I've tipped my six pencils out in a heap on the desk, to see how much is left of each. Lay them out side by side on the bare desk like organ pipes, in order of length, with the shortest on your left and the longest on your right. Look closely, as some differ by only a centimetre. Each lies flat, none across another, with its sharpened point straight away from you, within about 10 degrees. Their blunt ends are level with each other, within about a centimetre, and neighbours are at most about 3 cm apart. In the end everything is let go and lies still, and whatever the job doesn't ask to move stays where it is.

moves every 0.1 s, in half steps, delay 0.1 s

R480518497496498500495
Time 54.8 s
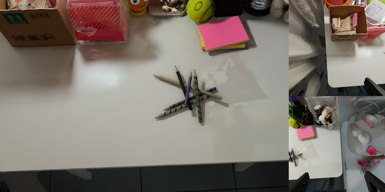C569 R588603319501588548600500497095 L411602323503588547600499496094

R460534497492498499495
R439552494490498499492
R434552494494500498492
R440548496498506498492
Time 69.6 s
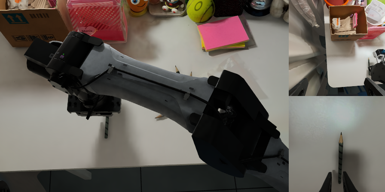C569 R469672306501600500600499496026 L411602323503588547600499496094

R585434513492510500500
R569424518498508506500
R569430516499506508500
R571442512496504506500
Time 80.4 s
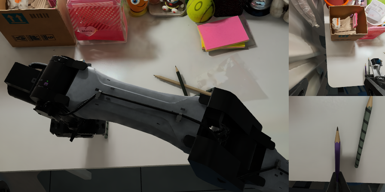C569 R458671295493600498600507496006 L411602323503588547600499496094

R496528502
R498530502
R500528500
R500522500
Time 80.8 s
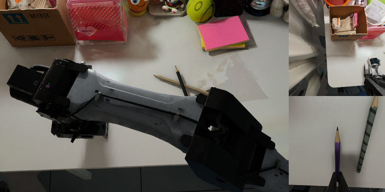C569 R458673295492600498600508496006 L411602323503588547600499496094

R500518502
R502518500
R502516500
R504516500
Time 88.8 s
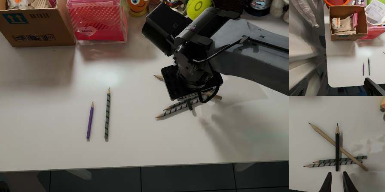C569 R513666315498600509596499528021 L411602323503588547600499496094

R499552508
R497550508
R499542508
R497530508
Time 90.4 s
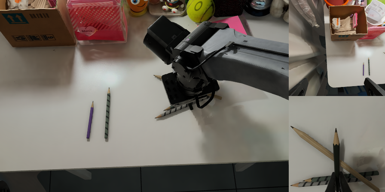C569 R513676316499600508596498528007 L411602323503588547600499496094

R496496502500500502495
R496496502500500502495
R496496502
R496496502500500502506
R498490500
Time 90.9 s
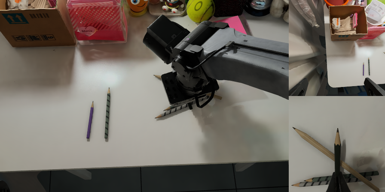C569 R512676316499600508596499528006 L411602323503588547600499496094

R498484500
R500466500
R500452498
R502436496
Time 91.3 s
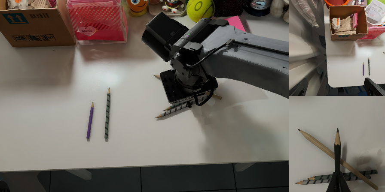C569 R512673317499600508596499528006 L411602323503588547600499496094

R504424496
R506436494
R505452492
R509474489
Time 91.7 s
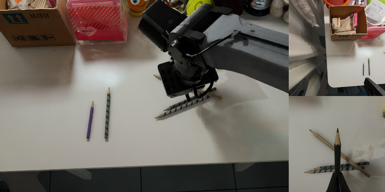C569 R511666317499600508596499528006 L411602323503588547600499496094

R507482492
R504482496
R502482496
R500484498
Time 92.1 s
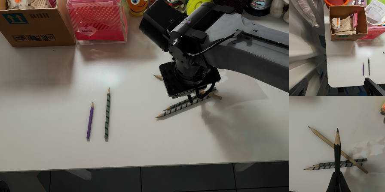C569 R512665316500600507596498528006 L411602323503588547600499496094

R500486500
R500494500
hold
hold
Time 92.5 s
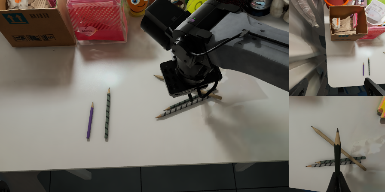C569 R512663316498600508596499528006 L411602323503588547600499496094

hold
R475502492498506500500
R449502485496512502500
R425504479494516502500
R410516470492516502500
R414526465490516499500
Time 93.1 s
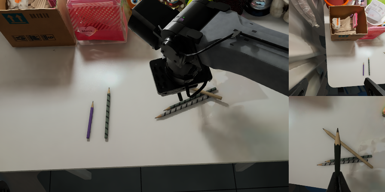C569 R502660315494599509597503524006 L411602323503588547600499496094

R420528465488518497500
R420524467488520497500
R420524467490520497500
R422528465490520497500
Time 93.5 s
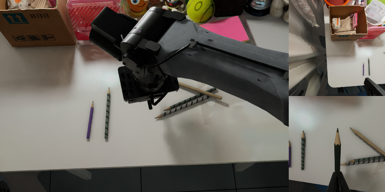C569 R488660311493600507598506517006 L411602323503588547600499496094

R422532463490520495500
R424534463488520495500
R426544465488520495500
R434550464488518493500
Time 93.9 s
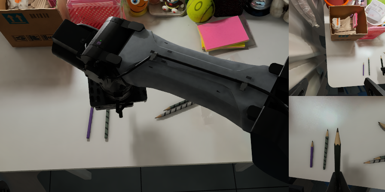C569 R473661307490599504599509510006 L411602323503588547600499496094

R444554467488518493500
R468546474491514491500
R481550479491514491500
R485550483492514493500
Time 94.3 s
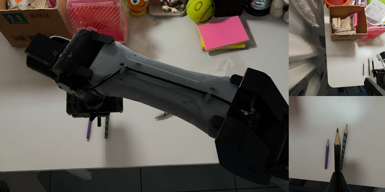C569 R465664304491600502600509503006 L411602323503588547600499496094

R481554485492512495500
R483556483492510495500
R487554485494506494500
R489550489496504494500
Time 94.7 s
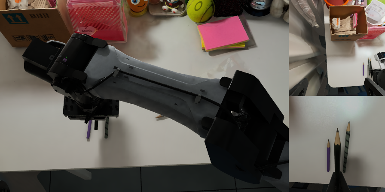C569 R464668303491600499600509498006 L411602323503588547600499496094

R491550491
R496550492
R494550492
R498554492
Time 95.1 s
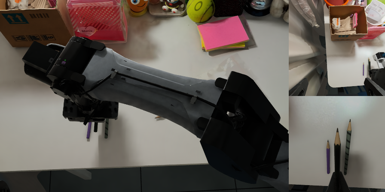C569 R463669303491600499600509497006 L411602323503588547600499496094

R499556490498500494500
R501554488498500492500
R501548490498500492500
R499542490498500494500
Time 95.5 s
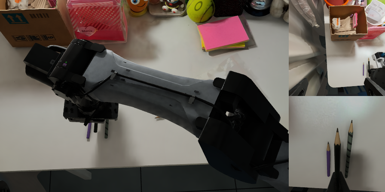C569 R463670303491600499600509496006 L411602323503588547600499496094

R501542490498500494500
R501542490498500492500
R503540490498500492500
R504528494498500494500
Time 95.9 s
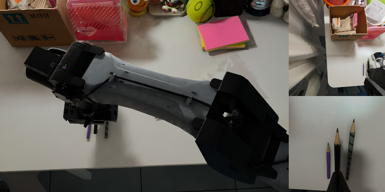C569 R463674302493600498600507496006 L411602323503588547600499496094

R502510498
R500496502
R500494504
R500494504
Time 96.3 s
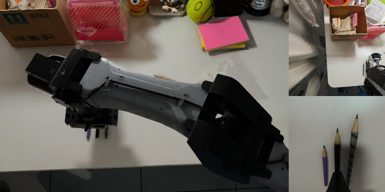C569 R463676301494600498600506496006 L411602323503588547600499496094

R500494502
R500496502
R500494504
R500496502
R500496502
R500496502
R500496502
R500500502
R500502502
R500506502
R502510502
R502510500
R502506500
R500504502500500500514
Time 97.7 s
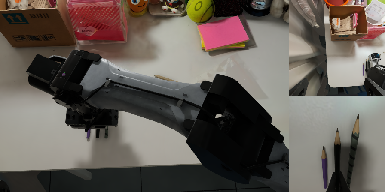C569 R463677301494600498600506496006 L411602323503588547600499496094

R500502502500500500511
R502504502500500500506
R506504500
R506504500
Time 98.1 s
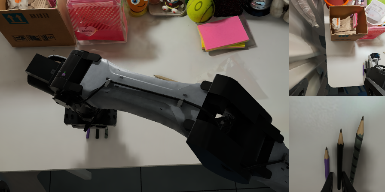C569 R462677302492600498600508496017 L411602323503588547600499496094

R506504498
R506494498
R504486498
R504466500
R504446500
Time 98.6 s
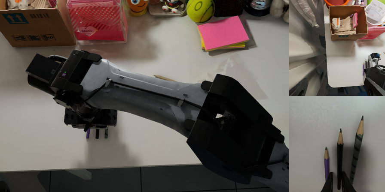C569 R462677301493600498600507496016 L411602323503588547600499496094

R514442507502484498505
R527450512504470498505
R553456519504456494500
R570448530504450496500
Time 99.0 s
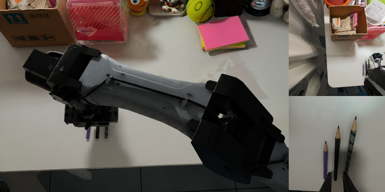C569 R466674302497600497600504506021 L411602323503588547600499496094

R576436537504446500500
R574434537506444502500
R570440534504442504500
R570450530504440502500
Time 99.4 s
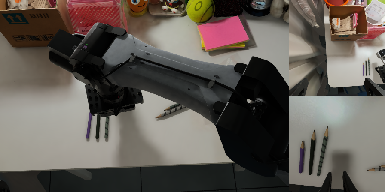C569 R479667308500600497596501529021 L411602323503588547600499496094

R570460530502440502500
R570464532502440500500
R568468534502438502500
R568470534502438502500
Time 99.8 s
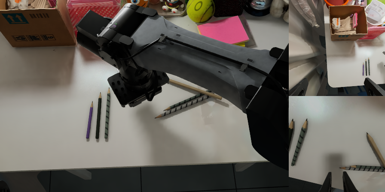C569 R491665313503600497585499552021 L411602323503588547600499496094

R568474532502438502500
R566476534502438504500
R558480532502442504500
R550482529502446506500
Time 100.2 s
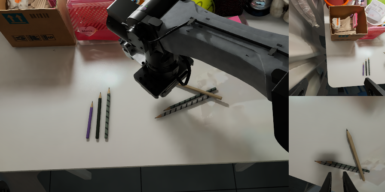C569 R505665317507600495569498573021 L411602323503588547600499496094

R538482526502454506500
R517482517504466508500
R511480517504466508500
R511480515502466508500
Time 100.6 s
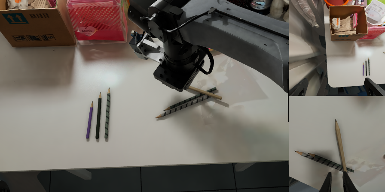C569 R511666320509600496555498584021 L411602323503588547600499496094

R513480515502466506500
R511480513502474506500
R503486510502482508500
R494492506502488508500
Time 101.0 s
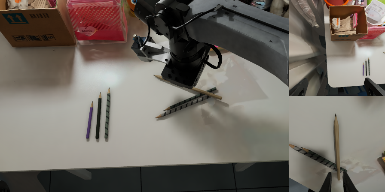C569 R514666321510599496544499590021 L411602323503588547600499496094

R492496504502492508500
R492498504502496508500
R490496505502496508500
R490490507502498508500
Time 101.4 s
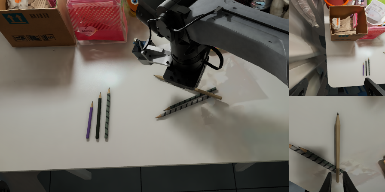C569 R514668321510599496542499591021 L411602323503588547600499496094

R490486507502498508500
R490486505502498508500
R492486504502498508500
R492486504502498508500
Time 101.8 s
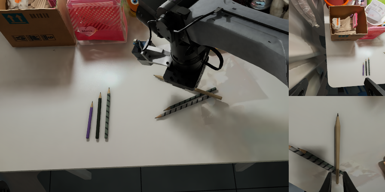C569 R514668321509600497541499591021 L411602323503588547600499496094

R492486504502500506500
R494486502
R494490500
R494494500
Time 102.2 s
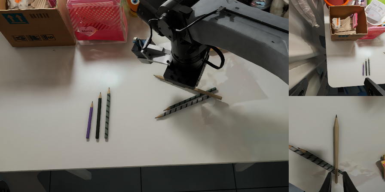C569 R514667322508600499541498591021 L411602323503588547600499496094

R496496500
R496498500
R496498500
R496498500
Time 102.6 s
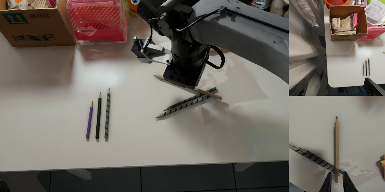C569 R513667322507600498541499591021 L411602323503588547600499496094

hold
hold
R500512500
R504528500
R504542500
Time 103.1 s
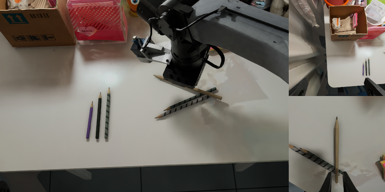C569 R513667322506600499541498591021 L411602323503588547600499496094

R508556496
R508554496
R506550498
R506544498
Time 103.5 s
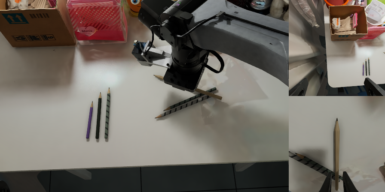C569 R513671322505600500541498591021 L411602323503588547600499496094

R506540496
R510538493494500496500
R511536491494500494500
R511536489494500494500
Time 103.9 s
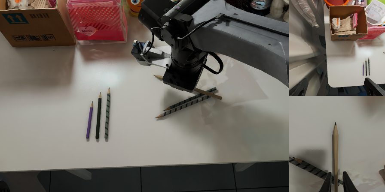C569 R512672323504600501541497591021 L411602323503588547600499496094

R513534489494500494500
R513534489494500494495
R511528491494500494495
R506522496496500496492
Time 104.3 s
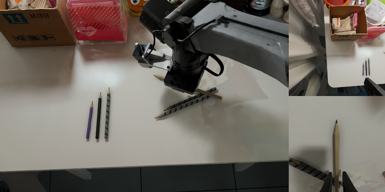C569 R513675322505600500541498591017 L411602323503588547600499496094

R504512498498498496493
R502504498498498498494
R502500498500500500495
R500500500500500500495
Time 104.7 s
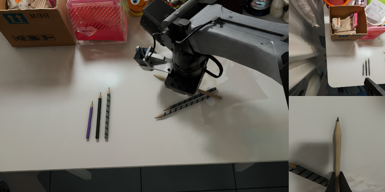C569 R514676322506600499541499591007 L411602323503588547600499496094

R500500500500500500495
R500500500500500500495
R502500500500500500495
R502500500500500500506
R500492498
R500484500
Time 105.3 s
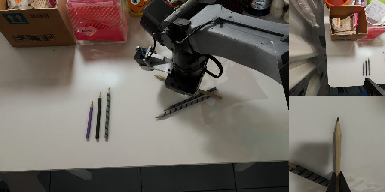C569 R514676322506600499541499591007 L411602323503588547600499496094

R500466500
R500448500
R500428500
R498412502
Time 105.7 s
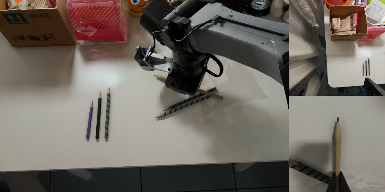C569 R514674321507600497541500591007 L411602323503588547600499496094

R498424502
R500438500
R500454498
R500462500
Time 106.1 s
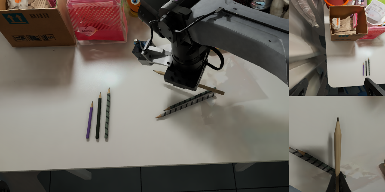C569 R514669321508600496541500591007 L411602323503588547600499496094

R496462504504500504500
R496462504506500504500
R494466506506500506500
R496476504
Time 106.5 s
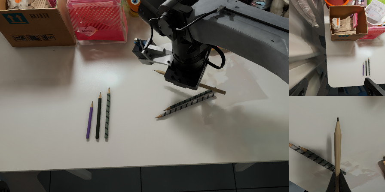C569 R514666321507600497541499591007 L411602323503588547600499496094

R498488502
hold
R500506500
R500506500
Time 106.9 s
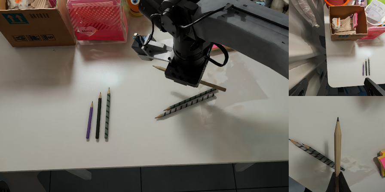C569 R514664322506600499541499591007 L411602323503588547600499496094

R500506500
R500504500
R500504500
R500504500
R500504500
R500504500
R500504500
R500504500500526498500
R500504500502552498500
R500504500502574498500
R500504500504586498500
R480504495504582498500
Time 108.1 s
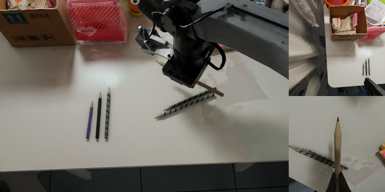C569 R514664322506600499563497578007 L411602323503588547600499496094

R459504489504576500500
R435504482504570502500
R416510471502562502500
R430514472498550500500
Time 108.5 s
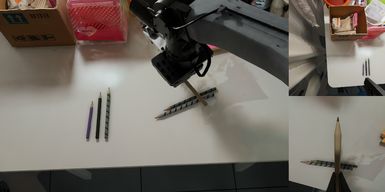C569 R506662320504600501585496553007 L411602323503588547600499496094

R432518472498550498500
R432518474498552498500
R444518477498546496500
R442526474498546496500
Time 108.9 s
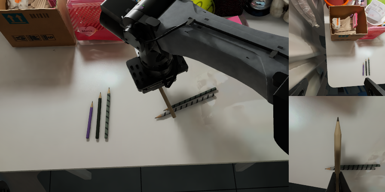C569 R494663317501600501594499534007 L411602323503588547600499496094

R448532473498546496500
R455534479498544496500
R463538482498544498500
R471538486500544498500
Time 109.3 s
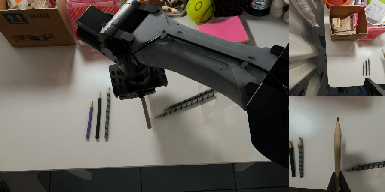C569 R487666314501600499599499516007 L411602323503588547600499496094

R475536492500542500500
R478532495502532500500
R484534497502520498500
R490536499500512498500
